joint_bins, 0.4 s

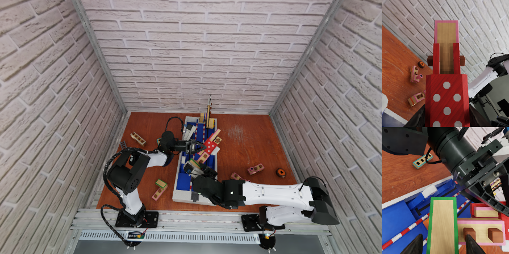R joints 76 78 55 -20 47 -3, 184 19 214, 80 37 -47, 59 -61 53, 47. L joints -27 102 46 63 66 -56, 291 -14 229, -5 -100 5, -63 7 77, 46. Camera -118 50 890, 63 1 -78, 2 -100 1

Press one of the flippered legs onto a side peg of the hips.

154 117 140 82 145 158 135 154 97 114 113 128 125 0
